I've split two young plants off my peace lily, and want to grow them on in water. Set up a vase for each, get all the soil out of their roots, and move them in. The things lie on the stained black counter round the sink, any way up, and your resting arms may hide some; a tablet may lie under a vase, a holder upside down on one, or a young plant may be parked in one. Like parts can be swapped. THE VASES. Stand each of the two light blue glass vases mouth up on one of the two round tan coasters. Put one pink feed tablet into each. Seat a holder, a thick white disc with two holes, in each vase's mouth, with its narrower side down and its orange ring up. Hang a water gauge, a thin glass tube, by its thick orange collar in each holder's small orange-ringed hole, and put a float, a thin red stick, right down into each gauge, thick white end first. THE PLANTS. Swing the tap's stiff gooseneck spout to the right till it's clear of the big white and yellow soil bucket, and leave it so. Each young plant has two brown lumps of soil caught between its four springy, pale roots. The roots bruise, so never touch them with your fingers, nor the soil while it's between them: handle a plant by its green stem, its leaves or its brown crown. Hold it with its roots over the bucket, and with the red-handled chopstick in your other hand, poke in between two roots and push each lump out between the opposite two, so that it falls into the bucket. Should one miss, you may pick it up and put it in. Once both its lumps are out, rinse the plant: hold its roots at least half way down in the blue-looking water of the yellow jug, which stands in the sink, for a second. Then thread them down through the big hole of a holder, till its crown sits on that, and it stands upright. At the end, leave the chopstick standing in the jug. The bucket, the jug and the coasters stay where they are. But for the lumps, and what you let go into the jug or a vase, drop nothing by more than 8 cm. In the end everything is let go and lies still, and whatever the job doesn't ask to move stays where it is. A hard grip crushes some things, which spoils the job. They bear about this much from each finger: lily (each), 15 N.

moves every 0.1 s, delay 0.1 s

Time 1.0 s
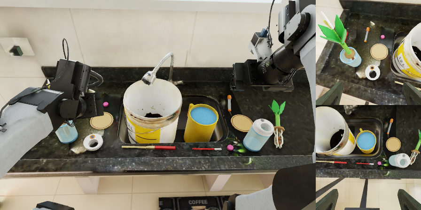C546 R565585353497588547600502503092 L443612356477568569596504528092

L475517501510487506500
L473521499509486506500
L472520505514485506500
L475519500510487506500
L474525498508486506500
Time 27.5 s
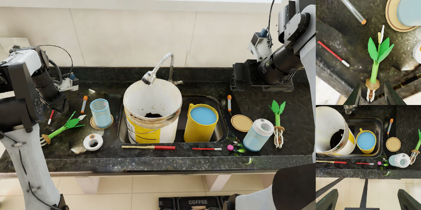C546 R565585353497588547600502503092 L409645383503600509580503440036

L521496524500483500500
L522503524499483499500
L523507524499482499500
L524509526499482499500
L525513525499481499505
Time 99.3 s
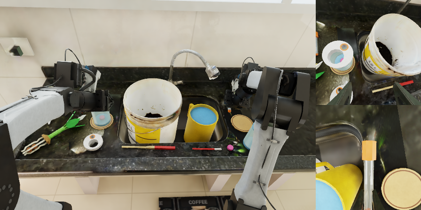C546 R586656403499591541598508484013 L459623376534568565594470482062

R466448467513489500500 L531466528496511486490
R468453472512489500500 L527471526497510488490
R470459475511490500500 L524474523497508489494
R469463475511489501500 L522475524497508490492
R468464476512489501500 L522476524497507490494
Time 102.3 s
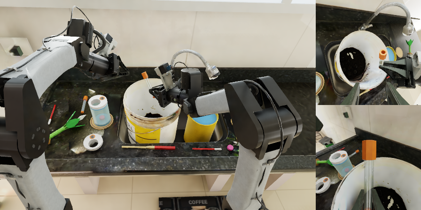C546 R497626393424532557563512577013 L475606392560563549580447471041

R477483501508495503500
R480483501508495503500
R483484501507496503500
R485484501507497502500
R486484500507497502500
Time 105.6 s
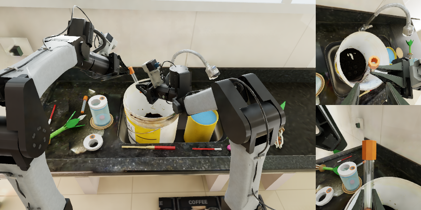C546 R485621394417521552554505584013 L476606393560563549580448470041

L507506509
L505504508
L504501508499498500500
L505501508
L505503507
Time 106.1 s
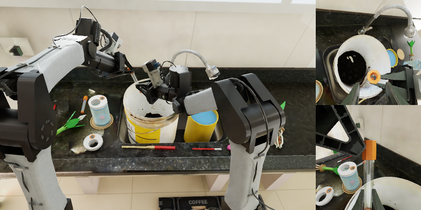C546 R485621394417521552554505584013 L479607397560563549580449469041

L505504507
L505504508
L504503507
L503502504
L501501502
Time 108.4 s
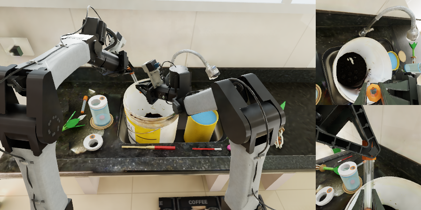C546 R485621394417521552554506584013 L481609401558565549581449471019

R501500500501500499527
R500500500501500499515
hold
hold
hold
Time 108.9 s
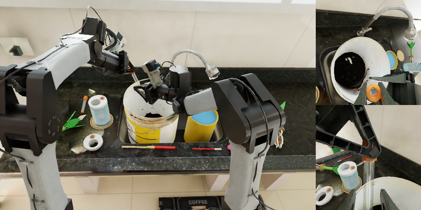C546 R485621394417521552554504584039 L482608401560564548580448470019

R510495495
R518492491
R522489490
R518491495
R516495495
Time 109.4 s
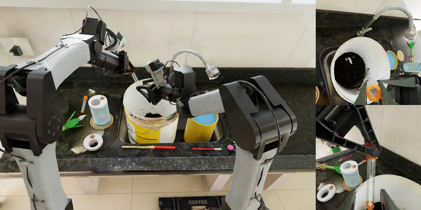C546 R489617391418521553555503583039 L482608401560564548580448470019

R513499493
R513499493
R512497495
R511498495
R510499495
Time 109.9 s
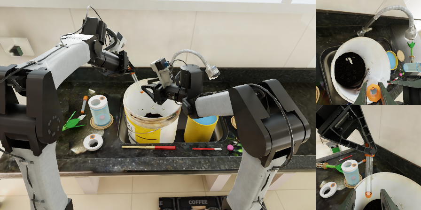C546 R493615388418521553555503583039 L482608401560564549580448470019

R510499495
R510499496
R508500498
R505501499
R504503499
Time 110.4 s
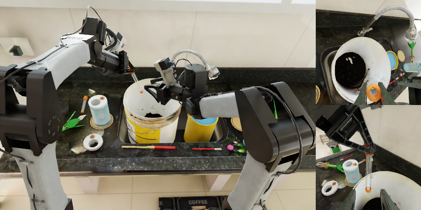C546 R495614387418520553555503583039 L481608401559564549580448470019

R504503500
R504503500
R504503500
R503502500
R501503500
R500502500
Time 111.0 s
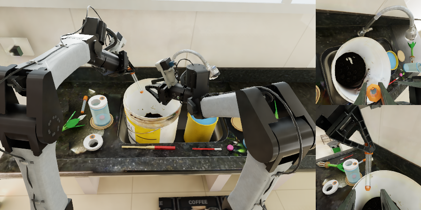C546 R496614387417521553554504584039 L481608401559564549580448470019

R500502500
R500502500
R500502501
R500502501
R500502501
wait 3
L485502499504495506500
L471504499509490511500
L460504496512487516500
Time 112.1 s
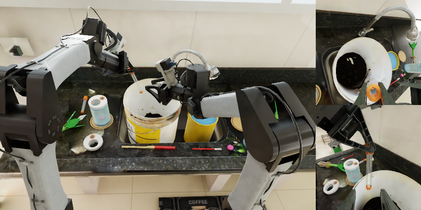C546 R496614386417521552554504584039 L480610401557565550582451471019

L453497495515485518500
L450492496516484519500
L450494495516483519500
L449498494515483520500
L450500493513483519500
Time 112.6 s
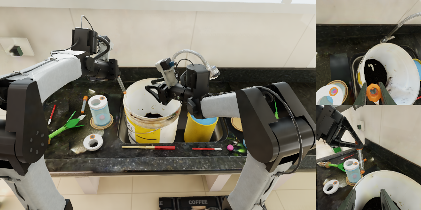C546 R496614386417521552554504584039 L465612401533563570594473479019

L461498494509487515500
L466499495508489513500
L470499496508490512500
L471501494507491511500
L474500494506492509500
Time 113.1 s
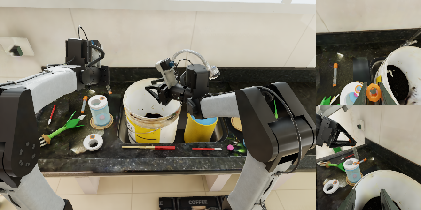C546 R496614386417521552554504584039 L453615400513558580599492490019

L480500495503494507500
L486500496502496504500
L491500497501497503500
L492504497500497502500
L492506498500497502500
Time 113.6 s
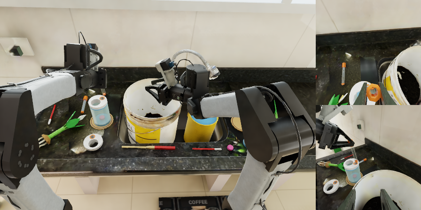C546 R496614386417521552554504584039 L449616400506557582600498494019

L493509498499498502500
L494509498
L494508497
L494509497
L494508498
L494508498
L494508498
L495507498
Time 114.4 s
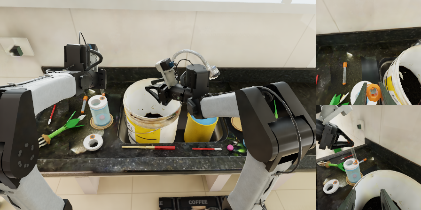C546 R496614386417521552554504584039 L448617400505557582600499495019

L497504499
L498502500
hold
hold
hold
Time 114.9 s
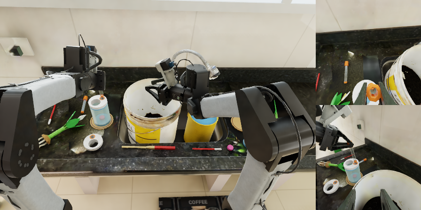C546 R496614386417521552554504584039 L447618400503558582600500496019

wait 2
L501502500
L501504500499500499500
L501506500
L501507500498500500500
L501507500
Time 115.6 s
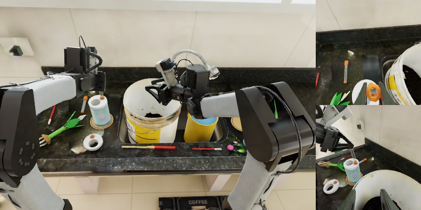C546 R496614386417521552554504584039 L447620400503558581600500496019

L501506501498500500500
L501506501
L501506501498500499500
L501505501
L501505501498500499500
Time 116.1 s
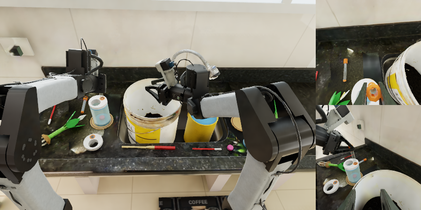C546 R496614386417521552554504584039 L447623400503561580600500496019

L501503501
hold
L501498500
L501497500
L501497500
L501497500
L501497500
L501497501
L501497501
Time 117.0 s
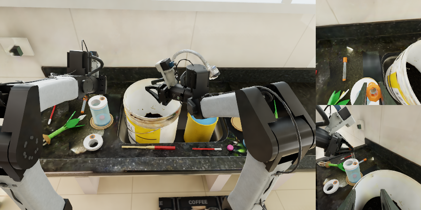C546 R496614386417521552554504584039 L447625400503562579600500496019

L500496501
L500496501
L500496501
L500496501
L500497503
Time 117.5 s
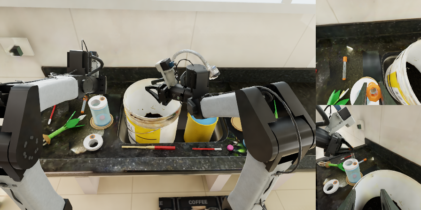C546 R496614386417521552554504584039 L447625400503562578600499497019

L500499505502500500500
L500503506
L500508506500500500500
L500514505499500500500
L500516505498500500500
L500517504498500500500
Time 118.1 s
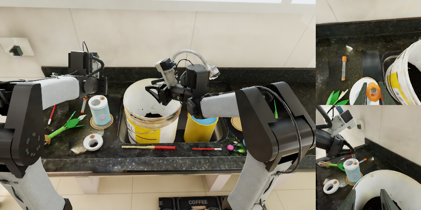C546 R496614386417521552554504584039 L447627401503563577600499497019

L500520504497500501500
L500514504
L500514503498500500500
L501512503
L501512503499501500500
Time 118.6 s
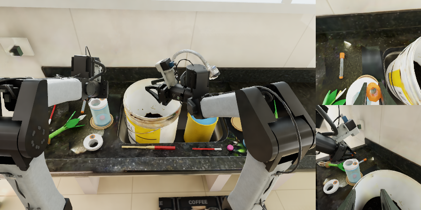C546 R496614386417521552554504584039 L447633401503567575600499497019

L500511502
L500511501498500500500
L500511501
L500513501498500500500
L500513501498500501500
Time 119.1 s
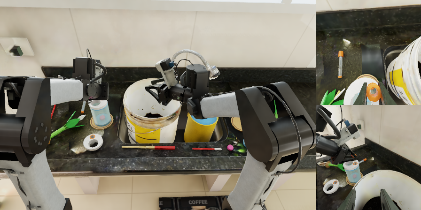C546 R496614386417521552554504584039 L447636401503568573600499497019

L500510501
L501507501
L501506501
L501506501
L501506501
L501506501
L501505500
L501504500
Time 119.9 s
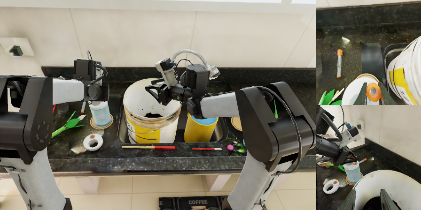C546 R496614386417521552554504584039 L447638401503569572600499497019

L501503499
L501502499
L501502499
L500502499
L500502499
L500502498
L500502498
L499502498
L499502498
L499502498
L500502499
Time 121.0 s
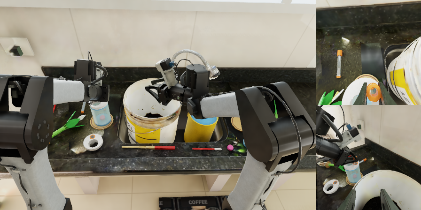C546 R496614387417521552554504584039 L447639402503569573600499497019

hold
L500501499499500500516
L499501499499500500516
L500501499499500500509
hold
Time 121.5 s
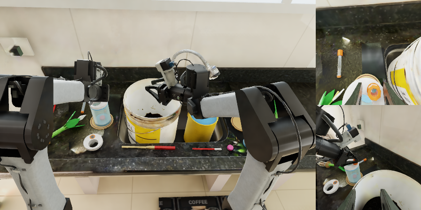C546 R496614387417521552554504584039 L447639402502569572600500497033

hold
hold
hold
hold
hold
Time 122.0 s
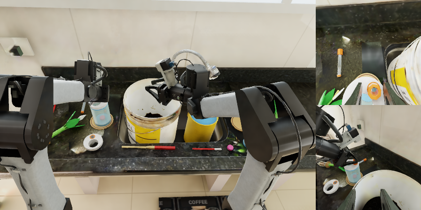C546 R496614387417521552554504584039 L447639401502570572600500497034

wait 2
L500498501
L500498501
L501498501
L501498502
L500498502
L500498502
L500497502
L500497502
R515502497496505499506 L500485499503500500500
R530504494493509498506 L500473496505501499500
R541502491492513497500 L500462494507500499500
R546499488493514497506 L490454490506498499500
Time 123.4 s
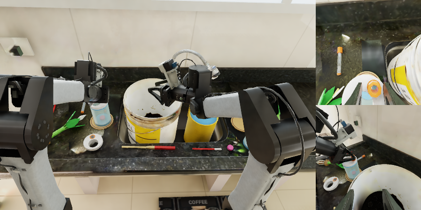C546 R501616387421526555559509581044 L447639400502571571600500497034

R545501486493514496506 L480454485504495499500
R545505486492514496500 L470458485502493499500
R544506486492513496505 L464459489501491498500
R544506486493513496505 L461460492501490498500
R543507486493513496500 L460462494501490498500
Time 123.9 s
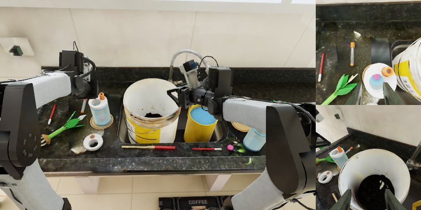C546 R520617383434538565574515566053 L437629393497574567600499505034

R529506488496509496500 L473468497503494498500
R529506488495508496506 L474468496503494498500
R533509486493509496506 L471469493501493498500
R541507486493512495500 L462465492500490498500
R528502490498508496500 L472470496502493499500
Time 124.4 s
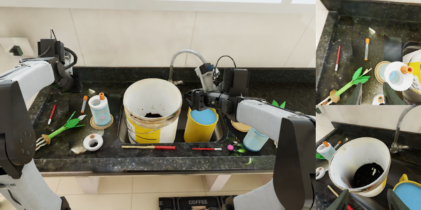C546 R534619380447548569584519551060 L423623390491579561599498517034

R528501490498508495506 L473473497501493499500
R532505488495509495506 L470479493498493498500
R541505487493511494500 L461477493498490498500
R529499492498507495500 L471484496499493499500
R529494495499507495506 L473486496498493499500
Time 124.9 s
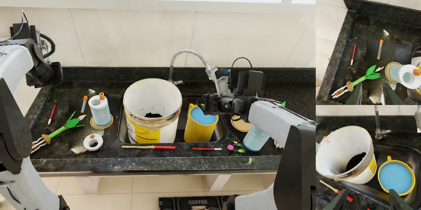C546 R548623376460559570591521535065 L410613387485581557596498529034

R532492493498508495506 L470485494496492498500
R540493492497511494500 L460482493496490498500
R528492495500507494500 L469485496499493500500
R528493495499507494505 L470485495499493500500
R533495492496508494505 L468485492496492499500
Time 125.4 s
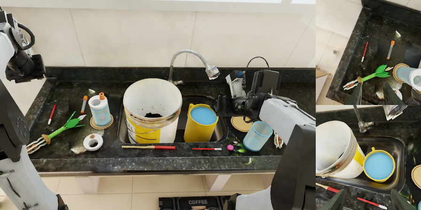C546 R561624374471566569596519521071 L398608384481585549592498539034

R541496491495511494500 L459482491495490499500
R530495496498507494500 L469486495498492500500
R530499495496507494506 L483492499500496501500
R534503492494509495506 L494496499
R542505491492511494500 L496498499
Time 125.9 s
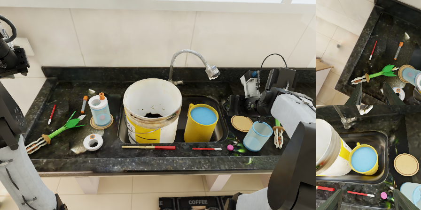C546 R575623371484573567599515506079 L388604382479588543589498546034

R544504491492512494506 L497499499
R544504491492512494506 L497499499
R544504490491512494500 L497499499
R544506490491512494506 L497499499
R544508490491511493505 L498500499
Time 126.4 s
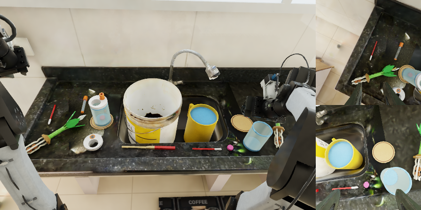C546 R592625367500581558599510486087 L388604382479588543589498546034

R541510490491511494500 L498500499
R529507492493507495500
R518513495496504496500
R509517498498501497500
R506521499
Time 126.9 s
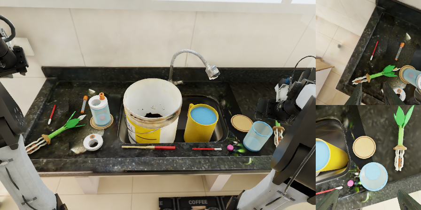C546 R605628366512585551596502473090 L387604382478588543588499547034

R501527494496500501500
R500527492495500502500
R499524493496500501500
R499521494497500501500
R498521493497500501500
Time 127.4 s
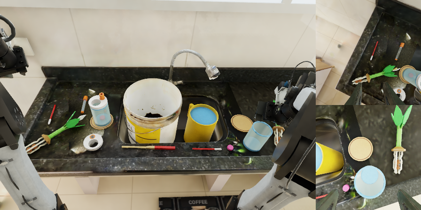C546 R608633367514585551596501472090 L387604382478588543588499547034

R498521493497500501500
R498521492497500501500
R498518492497500501500
R497515492497500501500
R497512493497500501500
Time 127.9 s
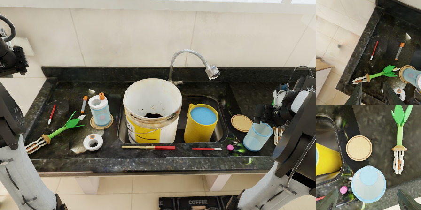C546 R608637367514585550596501472090 L387603382478588543588499547034

R497512493497500502500
R497512493497499502500
R496511493497499502500
R496509494
R497506496
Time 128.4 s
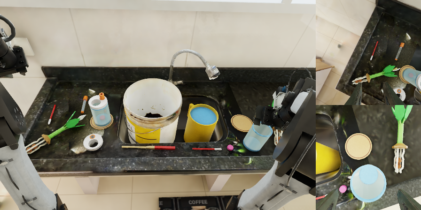C546 R608638366514586549596501471090 L387603382478588543588499547034

R498503498
R499502499
hold
hold
hold
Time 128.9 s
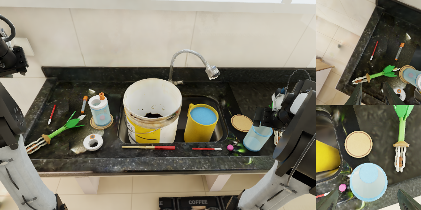C546 R608640365513587548596501472090 L387603382478588543588499547034

hold
R499512503
R499522506
R498525505
R498522504
R499516506
R500513506
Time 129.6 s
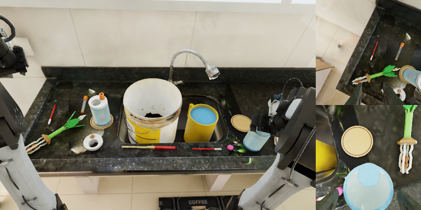C546 R608648366513587547596501472090 L387603382478588543588499547034

R499510505
R499508504
R499507505
R499508505
R499508505
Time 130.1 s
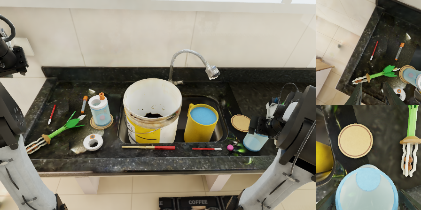C546 R609653366513587547596501472090 L387603382478588543588499547034

R499508505
R498506505
R498503504
R498501504
R498499504
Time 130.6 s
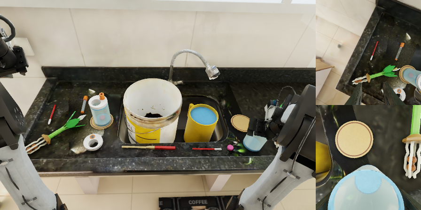C546 R609655366512587547596501472090 L387603382478588543588499547034

R498499504
R498499504502500499495
R498499505502500499495
R498499503501500500490
R498499503500500500490
R500499502500500500490
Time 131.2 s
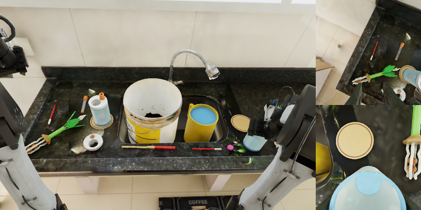C546 R608656367513587548596501472080 L387604382478588543588499547034

R500499502500500500490
R501499501500500500490
R501499501500500500495
R501499501500500499495
R501499501500500500495
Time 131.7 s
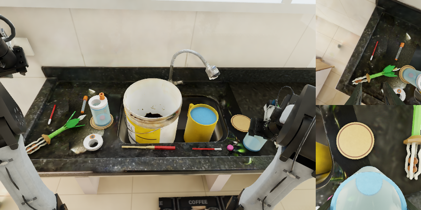C546 R608656367513587548596501472075 L387604382478588543588499547034

R501499501500500500505
R501499501
R501499501
R501498501
R501499501
R501499501
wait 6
R500484509
R499469516
R499469531
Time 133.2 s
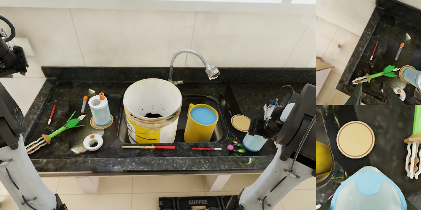C546 R607655367511589545596502472075 L387604382478588543588499547034

R502472545505500497500
R502481548505501497500
R501490532502502499500
R501491531
R502488534502502498500
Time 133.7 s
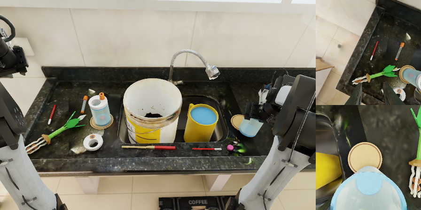C546 R606650382510588546597502474075 L387604382478588543588499547034

R503485540504501497500
R501484535504501498500
R502493523503502498500
R504500514503502498500
R504505509503502498500
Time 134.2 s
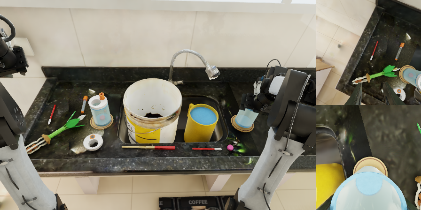C546 R605650394510588546597502474075 L387604382478588543588499547034

R505503509503501498500
R503501507503501498500
R502498506
R502498504503501498500
R502499502
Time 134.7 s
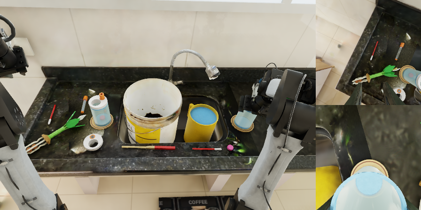C546 R606654396511588546596502473075 L387604382478588543588499547034

R503502500
R502505498
R501505496
R501503495
R501502496
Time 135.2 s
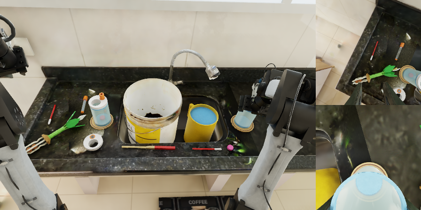C546 R606654397512587548596501473075 L387604382478588543588499547034

R501502496
R501502496
R501502496
R501502495
R500502495
R500502495
